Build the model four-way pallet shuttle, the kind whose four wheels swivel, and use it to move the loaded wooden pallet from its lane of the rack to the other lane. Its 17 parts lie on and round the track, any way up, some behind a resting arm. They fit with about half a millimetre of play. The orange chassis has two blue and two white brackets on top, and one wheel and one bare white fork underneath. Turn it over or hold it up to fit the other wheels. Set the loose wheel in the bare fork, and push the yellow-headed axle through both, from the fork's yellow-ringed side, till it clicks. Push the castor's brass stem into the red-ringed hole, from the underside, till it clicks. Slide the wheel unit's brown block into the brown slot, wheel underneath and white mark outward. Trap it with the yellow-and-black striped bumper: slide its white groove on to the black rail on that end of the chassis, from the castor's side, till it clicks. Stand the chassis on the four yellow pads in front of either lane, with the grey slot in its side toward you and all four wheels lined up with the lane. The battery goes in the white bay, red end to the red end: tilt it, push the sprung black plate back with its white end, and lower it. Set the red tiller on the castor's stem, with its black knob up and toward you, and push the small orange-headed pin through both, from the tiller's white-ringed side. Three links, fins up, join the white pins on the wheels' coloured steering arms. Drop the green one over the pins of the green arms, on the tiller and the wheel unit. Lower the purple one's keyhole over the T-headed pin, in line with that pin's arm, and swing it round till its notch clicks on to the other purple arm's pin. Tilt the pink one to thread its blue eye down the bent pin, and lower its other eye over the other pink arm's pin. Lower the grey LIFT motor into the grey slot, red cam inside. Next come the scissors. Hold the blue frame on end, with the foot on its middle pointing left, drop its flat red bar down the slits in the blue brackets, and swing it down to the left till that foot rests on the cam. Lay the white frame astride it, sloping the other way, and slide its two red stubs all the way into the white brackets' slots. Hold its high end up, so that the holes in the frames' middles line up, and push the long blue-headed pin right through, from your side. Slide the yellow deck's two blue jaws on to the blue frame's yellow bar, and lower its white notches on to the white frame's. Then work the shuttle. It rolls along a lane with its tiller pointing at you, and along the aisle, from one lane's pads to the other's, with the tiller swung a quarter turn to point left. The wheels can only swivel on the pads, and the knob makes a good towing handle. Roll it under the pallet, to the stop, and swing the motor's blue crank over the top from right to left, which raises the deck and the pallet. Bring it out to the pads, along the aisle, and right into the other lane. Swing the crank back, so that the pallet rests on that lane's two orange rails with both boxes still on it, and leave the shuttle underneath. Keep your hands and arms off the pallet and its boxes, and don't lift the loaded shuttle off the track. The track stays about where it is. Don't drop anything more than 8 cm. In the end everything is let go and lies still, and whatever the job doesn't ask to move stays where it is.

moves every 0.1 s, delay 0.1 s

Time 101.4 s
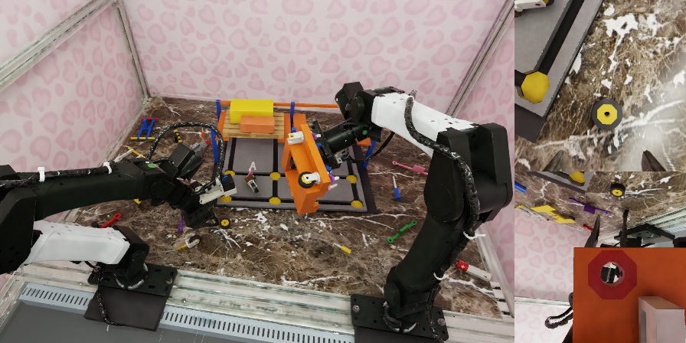C547 R520633380414550490524521405031 L474672370545587519537501407055

R498526499483502500490
R498523496484502500490
R498522495484502500490
R499522494483502500490
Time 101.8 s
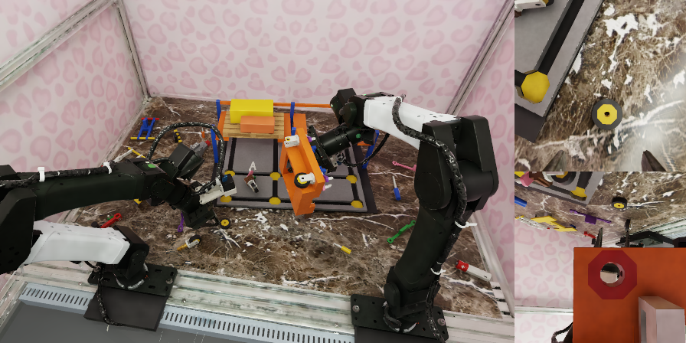C547 R519639383414550489523518405031 L474672370545587519537501407055

R499520492483502500490
R499519491483502500490
R500518490484502500490
R500519490483502500490
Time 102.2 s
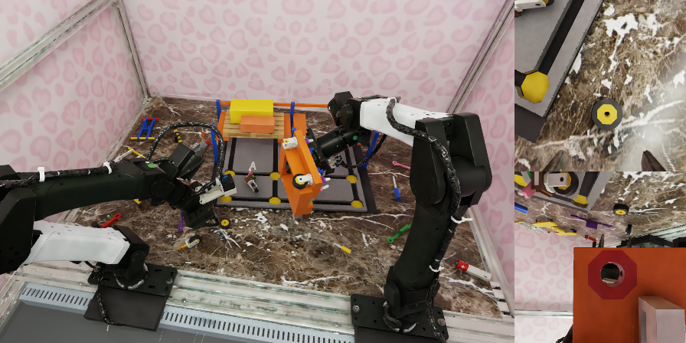C547 R519642385414550488523517404031 L474672370545587519537501407055

R500520489483502499490
R500519488482502499490
R500515487483502499490
R500513486483502500490
